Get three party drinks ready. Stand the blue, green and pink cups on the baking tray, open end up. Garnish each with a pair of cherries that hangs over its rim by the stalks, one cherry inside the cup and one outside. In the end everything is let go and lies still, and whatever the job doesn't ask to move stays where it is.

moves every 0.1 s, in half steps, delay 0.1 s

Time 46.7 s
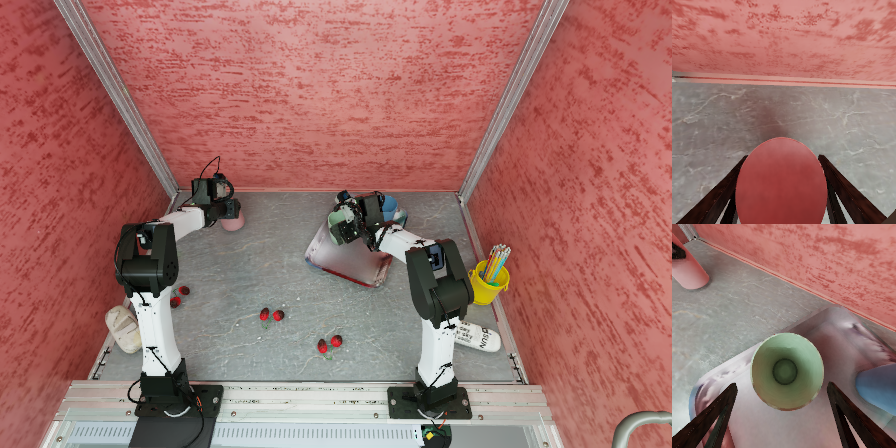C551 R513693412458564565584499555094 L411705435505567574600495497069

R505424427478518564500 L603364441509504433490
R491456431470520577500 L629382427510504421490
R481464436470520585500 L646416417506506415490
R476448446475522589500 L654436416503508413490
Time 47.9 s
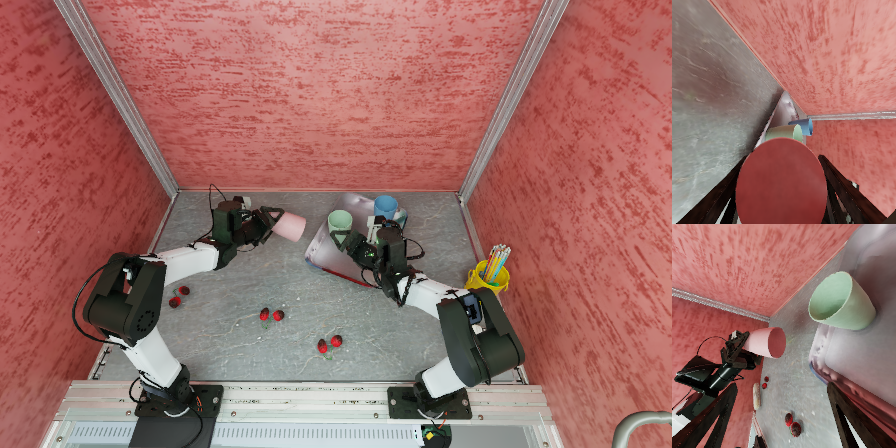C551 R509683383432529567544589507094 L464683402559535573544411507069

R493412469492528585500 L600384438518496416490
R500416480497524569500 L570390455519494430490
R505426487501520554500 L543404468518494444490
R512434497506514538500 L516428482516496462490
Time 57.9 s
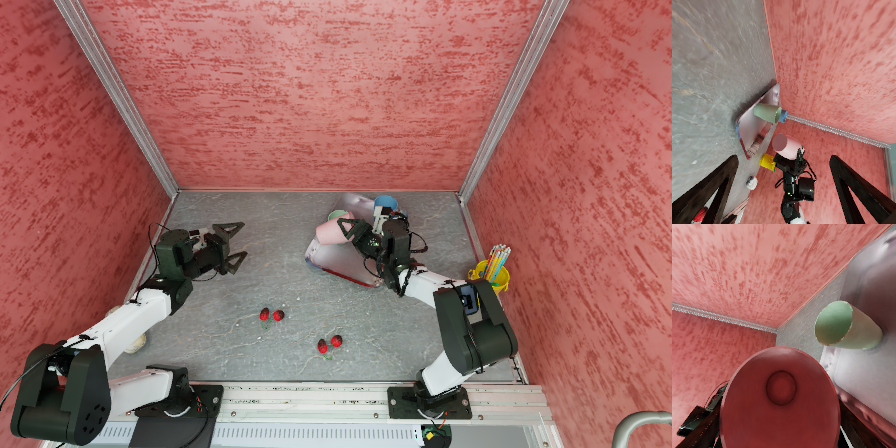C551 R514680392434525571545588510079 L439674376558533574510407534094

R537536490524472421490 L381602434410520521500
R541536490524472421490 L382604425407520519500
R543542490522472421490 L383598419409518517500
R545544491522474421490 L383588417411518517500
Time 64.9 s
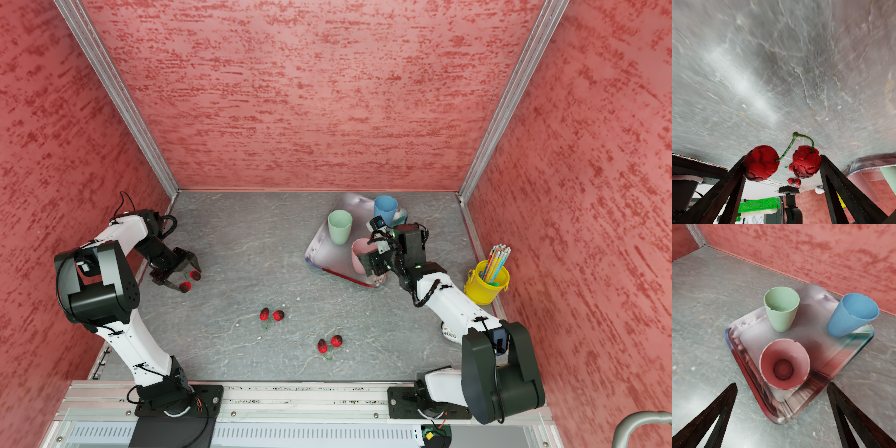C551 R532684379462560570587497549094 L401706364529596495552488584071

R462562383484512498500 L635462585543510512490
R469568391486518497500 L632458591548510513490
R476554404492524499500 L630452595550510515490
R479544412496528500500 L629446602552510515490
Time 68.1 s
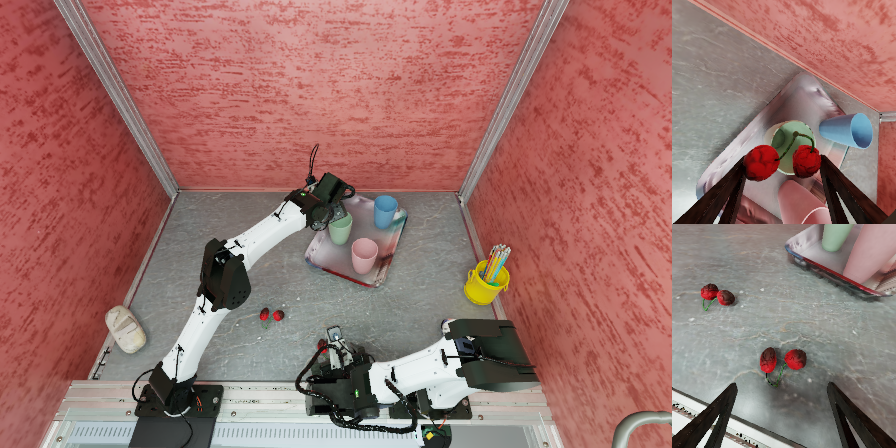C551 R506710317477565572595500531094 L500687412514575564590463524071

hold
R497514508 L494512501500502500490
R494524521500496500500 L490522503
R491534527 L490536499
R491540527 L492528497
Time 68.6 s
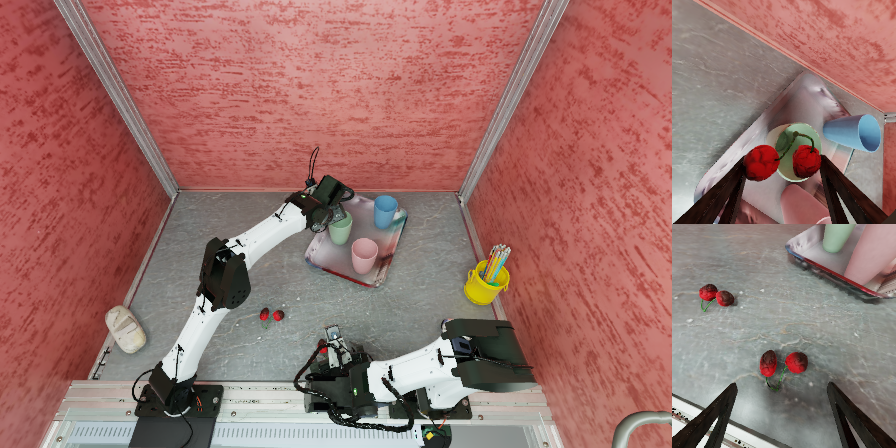C551 R505711318477565572595499531094 L499690412514576564590464524071

R489532513496494500500 L500500498506502495490
R487526509496492504500 L506488497507502493490
R489524509496494504500 L506478499507502493490
R495528511496496502500 L504480496505502493490
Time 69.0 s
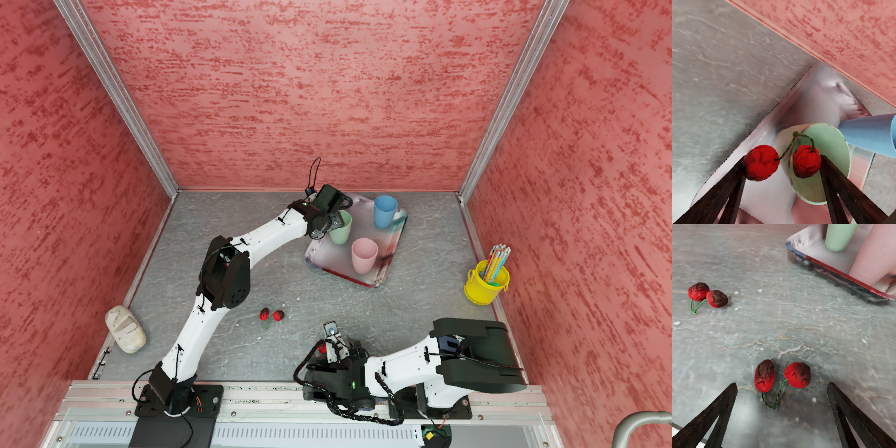C551 R504714322477564573595498532094 L497700412512577562591466525071

R497524506494496503500 L503476494506502495490
R496522504494496503500 L501478494504502496490
R496522504494496503500 L501478494504502496490
R496524504 L501482492504502496490
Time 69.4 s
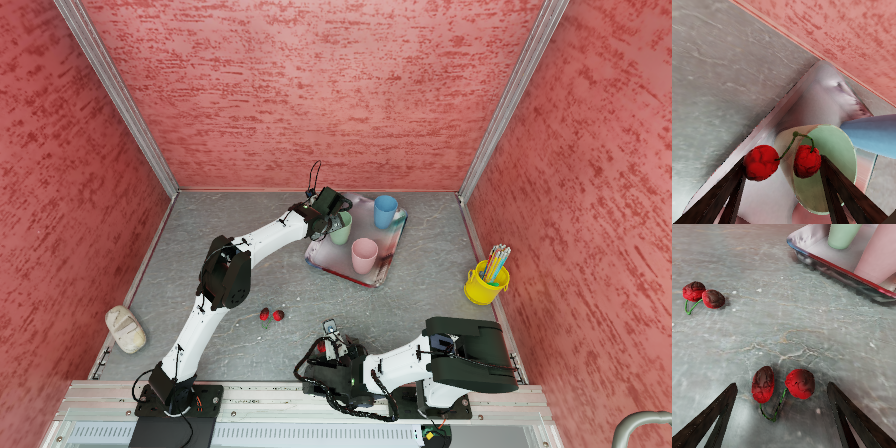C551 R503717324476564573595499532094 L498702413512577563591465524071

R499526506 L499488492
R498522504 L501486490
R500518502 L501476492504502496490
R502514498 L501472492504502496490
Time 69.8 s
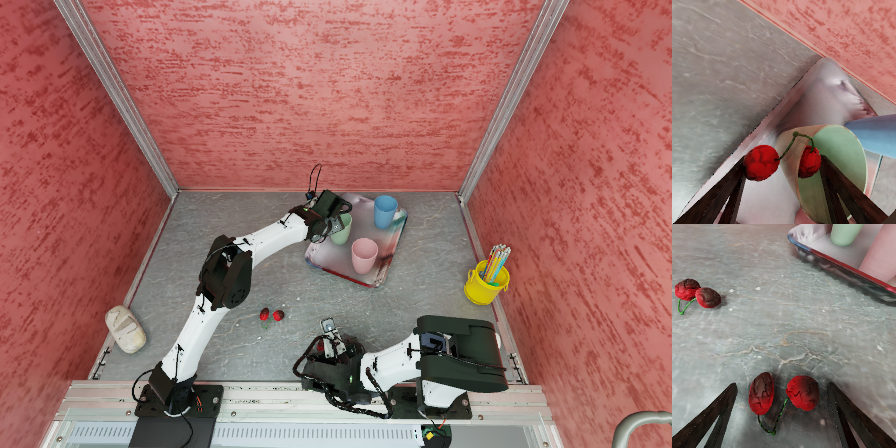C551 R502719326476565573595498532094 L498704413513576563590465524071

R504512496 L499472490
R506514495 L499472488
R508514495 L497472488
R506510495 L497472488
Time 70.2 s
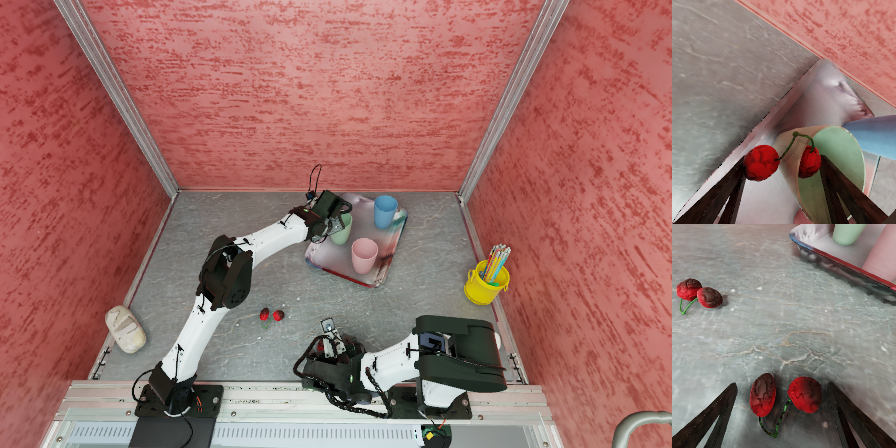C551 R502720326475565572594499533094 L498704413513576564590464524071

R502506498 L499472490
L501476494
L501486494
L501500494
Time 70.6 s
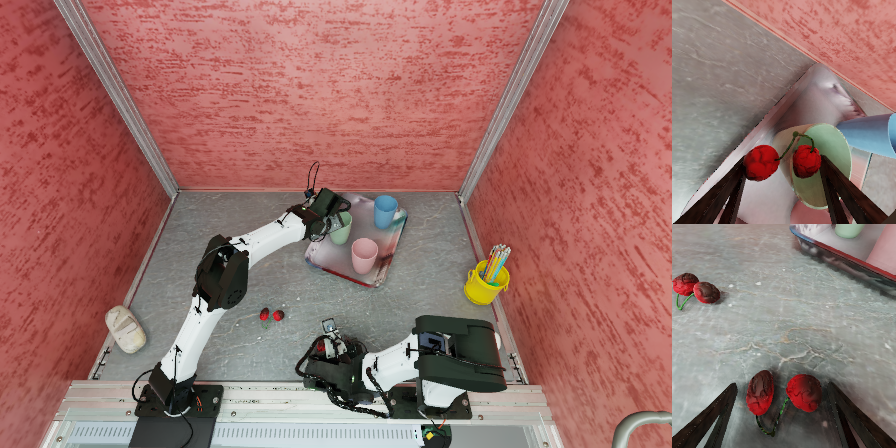C551 R503721325475566571594500534094 L498701413514575565590463523071

L501508494
L502510496
L502510496
L502508498
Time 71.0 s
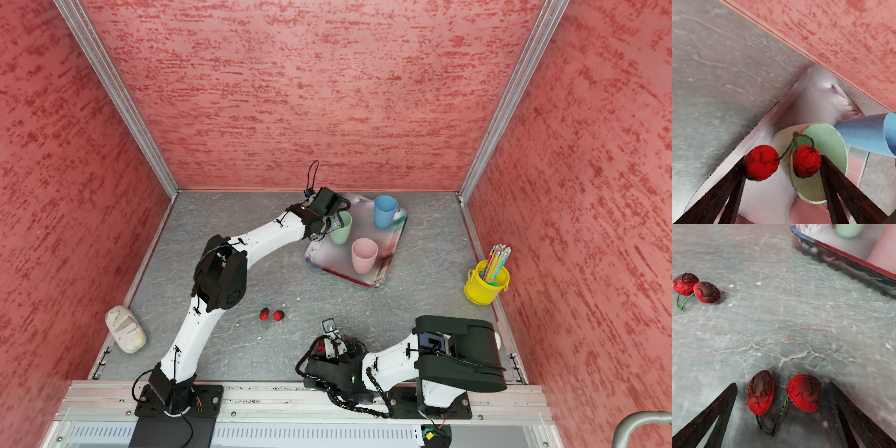C551 R502721325475566571594500534094 L498700412515575565590463523071

L502508498
L500506500
L500506500
L500506500
L500506500
L500506500
L500506500
L500506500
L500506500
L500506500
L500504500
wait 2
R500500500502500500468 L500502502500500500524
R500500500502500500468 L500504502500500500524
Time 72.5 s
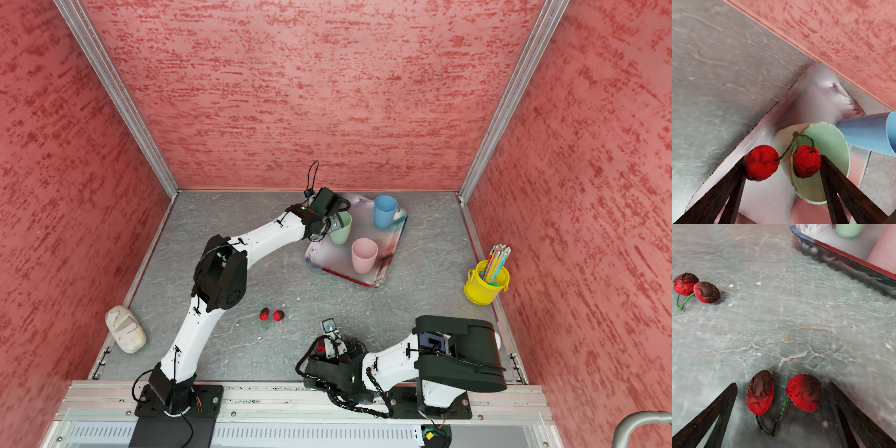C551 R502721325475566571594500534094 L498700412514575564590463523071

R500500500502500500483 L500502502500500500516
R500500500502500500491
R500500500500500500491
R500500502500500500491
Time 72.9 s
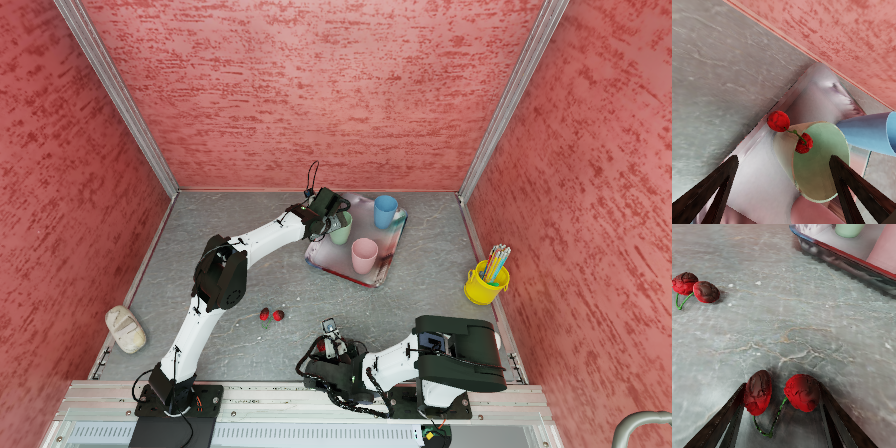C551 R503721325475566571594500534072 L498700412514575564590463523093

hold
hold
hold
hold
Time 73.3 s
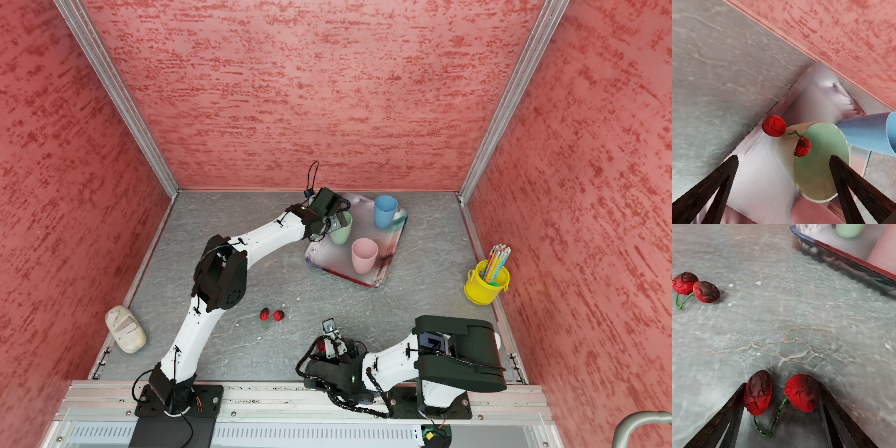C551 R503721325475566571594500534072 L498700412514575564590463523093

R500488498 L502484496
R500476498 L501466492504502498500
R502444504 L496436480
R501414512 L493406471
R506406540 L478394440506504501500
R518416562 L465386413510506503500
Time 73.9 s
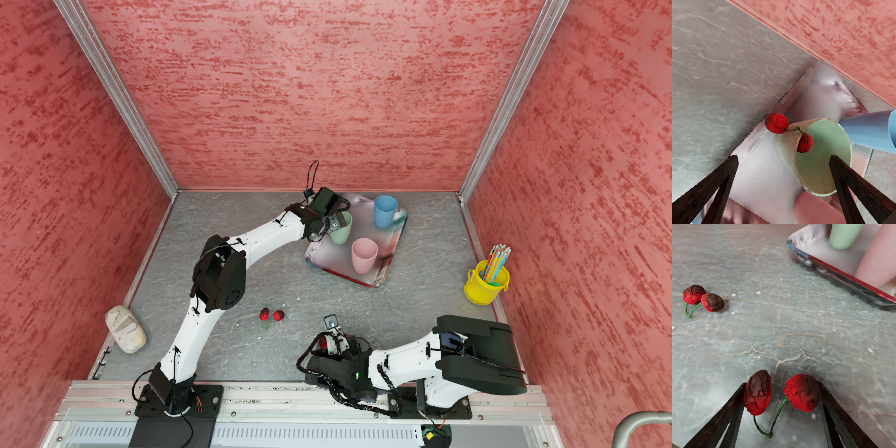C551 R504713327474565572594501533072 L497698410514576563591465523093

R534444577495496494490 L446424385513510509500
R530456579495490492490 L433462378520512514500
R518456581496486496490 L429496378522514516500
R508450582496482500490 L432506388526514516500
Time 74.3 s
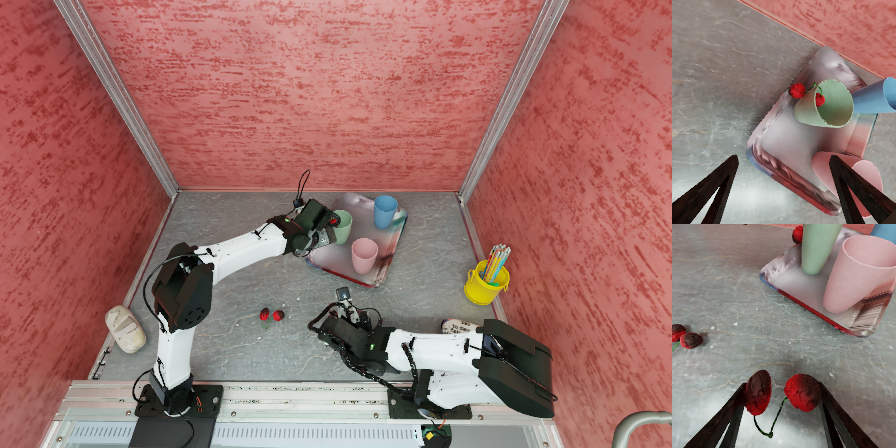C551 R511705339480565573596499526072 L489693392513577562594470518093

R496444579499482508490 L437500396529516513500
R487438576501480512490 L440492400533516509500
R480444556503480512490 L442490399533514509500
R474452541505480512490 L440496400531514509500
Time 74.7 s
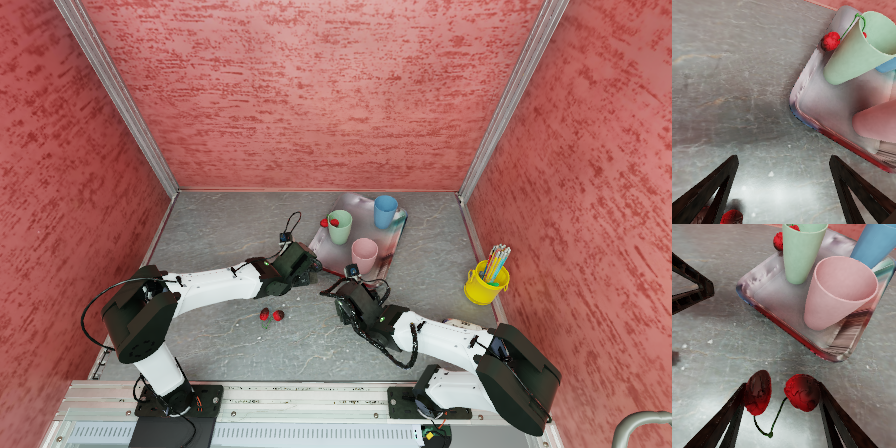C551 R519702353484569571597496526072 L474703366510576564599483504093

R468464521503482512490 L440502400529512511500
R469470513503486512490 L433510396529512513500
R469468511503490512490 L436510404527508511500
R471466511505492512490 L437508412525506510500
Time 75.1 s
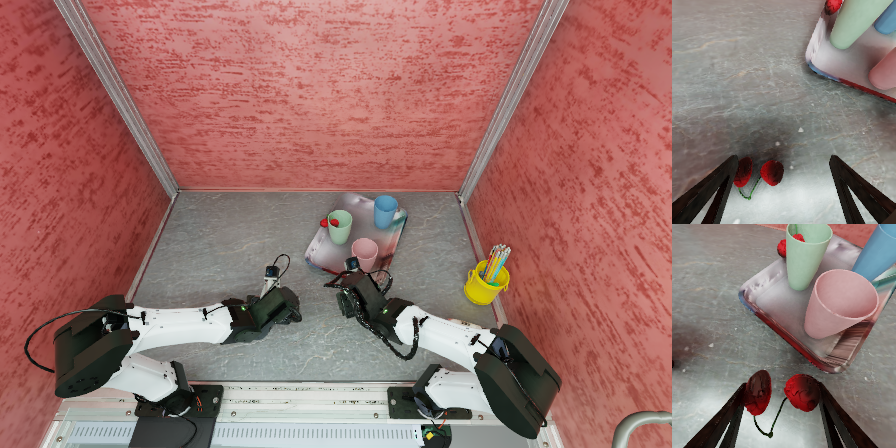C551 R519700356480570569595497531072 L464709346512571569599493490093

R473466511505494512490 L450498443520500504500
R475470511505494512490 L458496464516494502500
R479474508505496512490 L471490487512490501500
R484482506503498508490 L476490498510490501500
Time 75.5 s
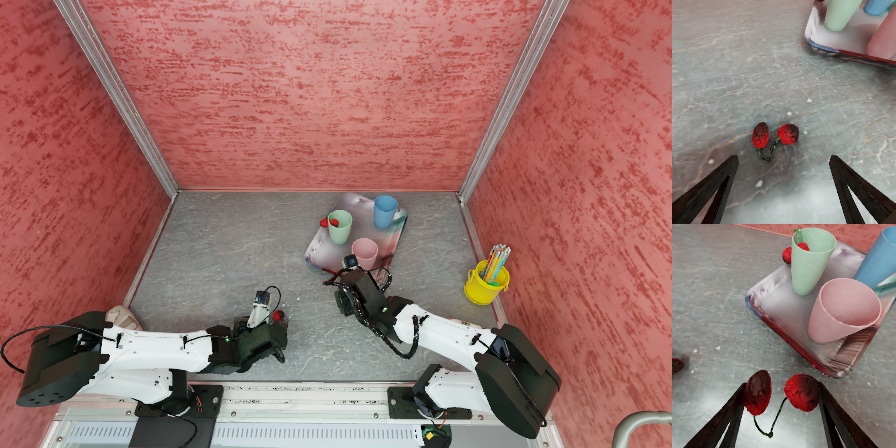C551 R516698357477568569594499533072 L458711334514567573598498483093

R492488503 L480490504508492499500
R496492502 L482490504508492499500
L484490504508494499500
L486488503506494497500
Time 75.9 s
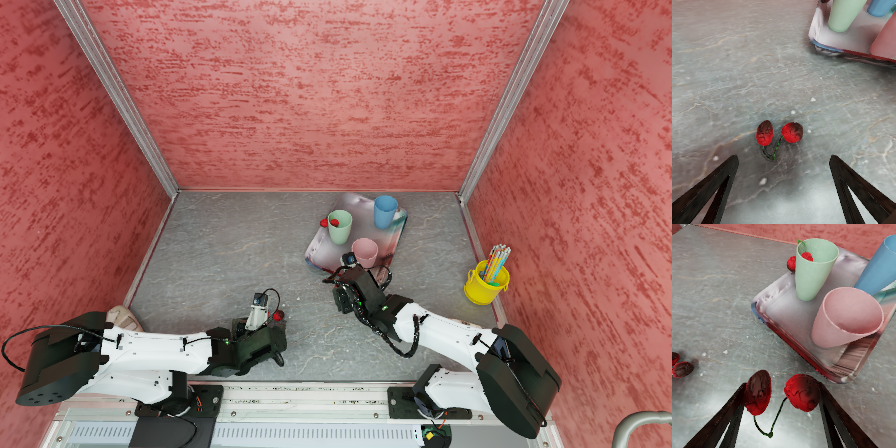C551 R515697358475567570594501534072 L457711334512565575599499484093

L488490503506494499500
L492494503
L494500501
hold
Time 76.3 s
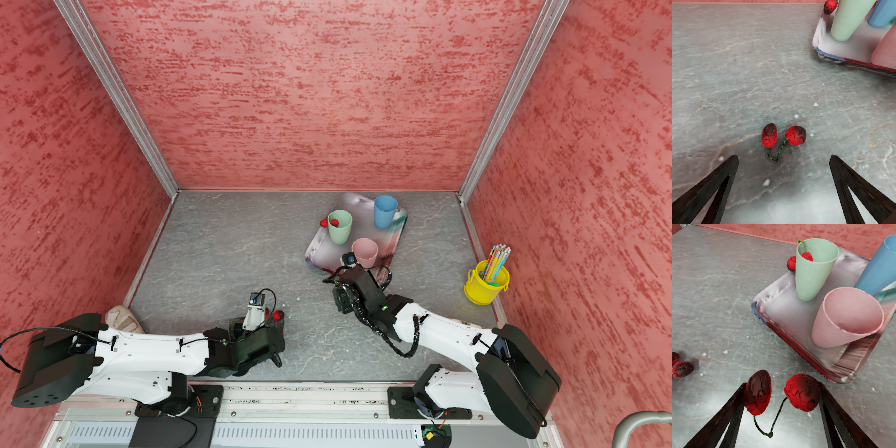C551 R515697358475567570594501534072 L456710334511563577599499487093

hold
hold
hold
L505516514
L509530527
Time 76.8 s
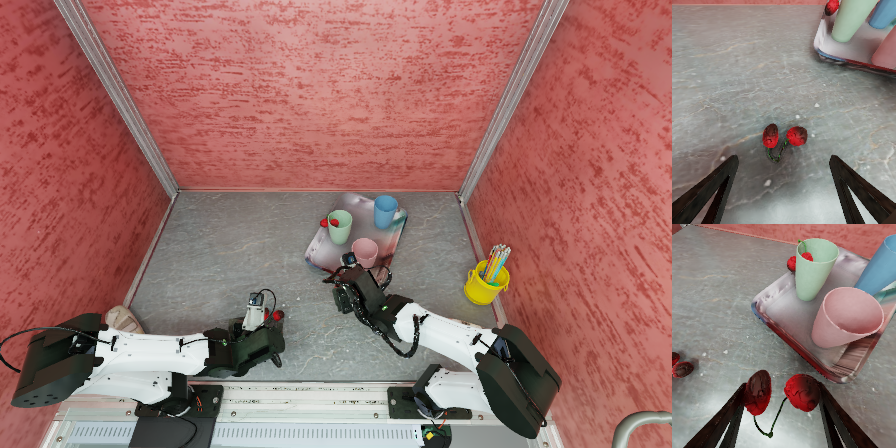C551 R515696358475567570594501534072 L455710334510563577599499487093

L511526525
L515524527499502494500
L525518526499504490500
L523524528497504492500
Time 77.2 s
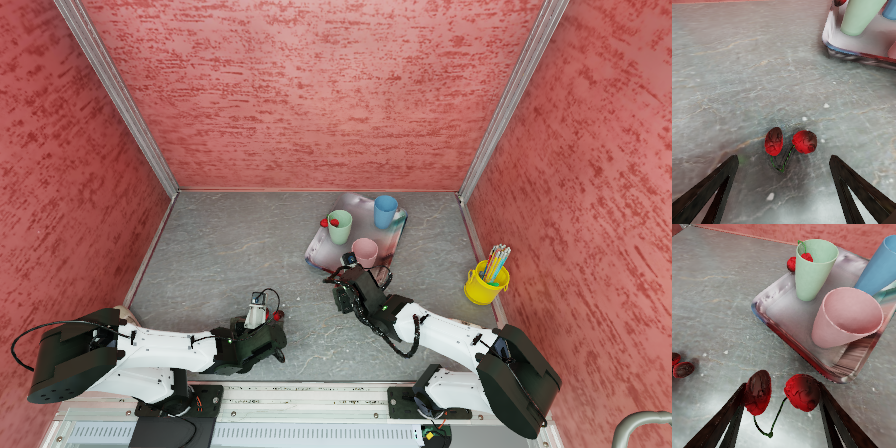C551 R515696358474567570594501534072 L454714338507563577599502489093

L522518520497504494500
L522512518499506492500
L522510516499506492500
L518514516499504492500
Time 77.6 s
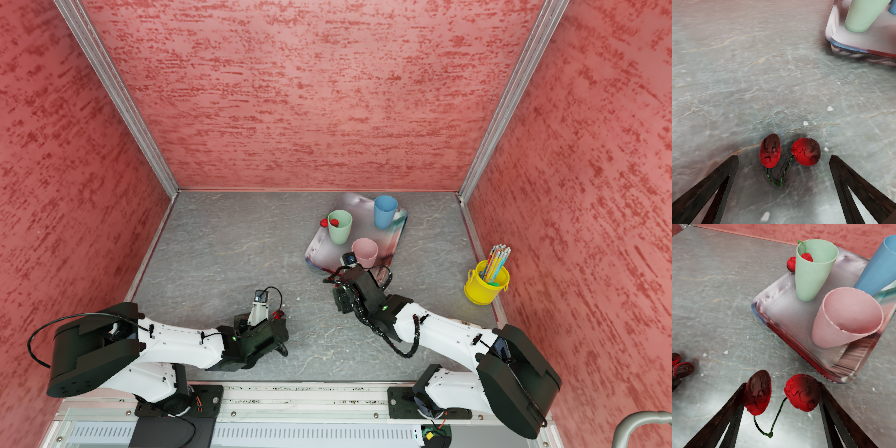C551 R515696358474567570594501533072 L455718341507563577599502490093

L518514516497504494500
L518514516497504494500
L516512517497504494500
L517508512499506492500
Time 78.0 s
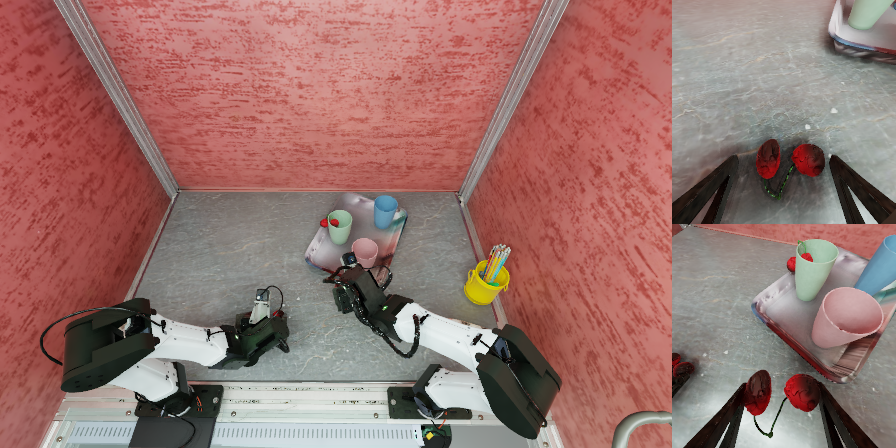C551 R515696358474567570594501533072 L455720343506563577599502490093

L517504508499506492500
L515502507497506494500
L515500507497504494500
L513502505497504494500
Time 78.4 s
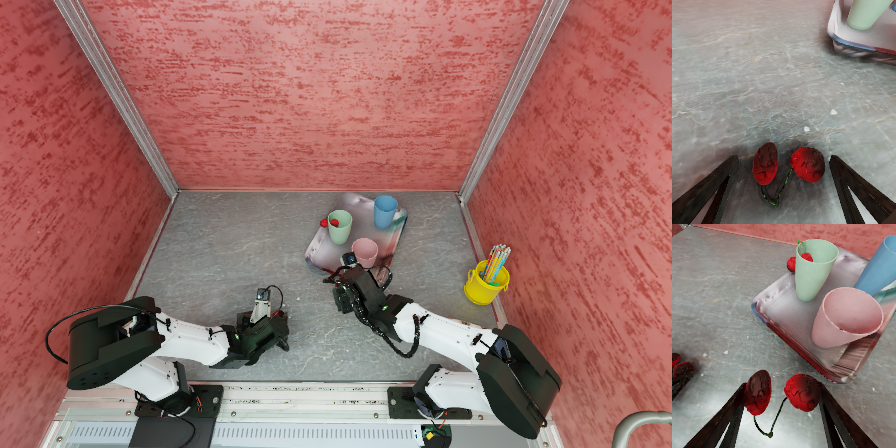C551 R515696358474567570594501533072 L456721343508563577599501489093

L513500505497504494500
L512500503
L508500501
L506500501
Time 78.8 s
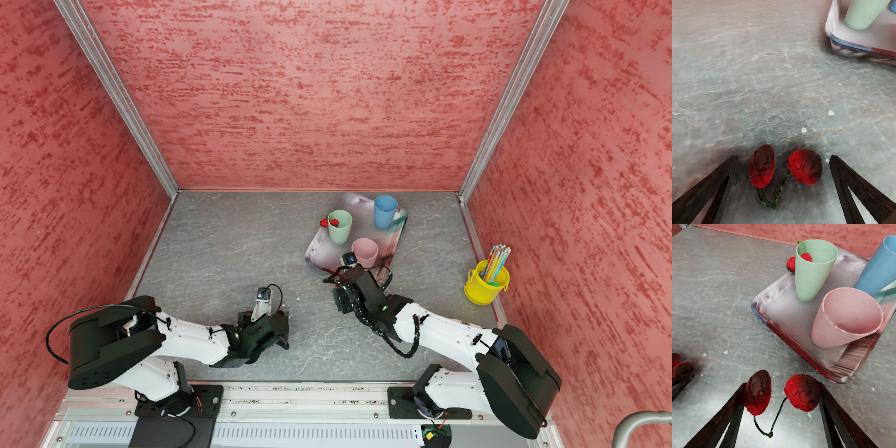C551 R515696358475567570594501533072 L457721344510563577599499488093

hold
hold
hold
hold
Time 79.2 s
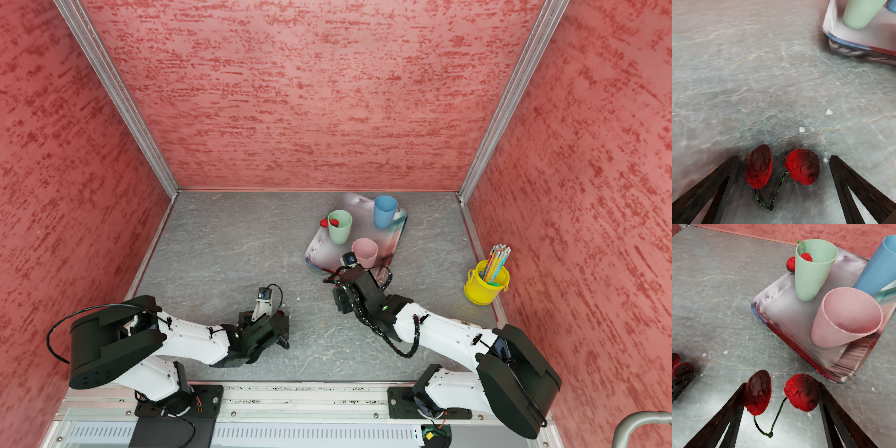C551 R515696358475567570594501533072 L457721344511564576599499487093

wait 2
L500498502500498500468
L500498502500498500468
L500498502500498500483
L500498500500500500491
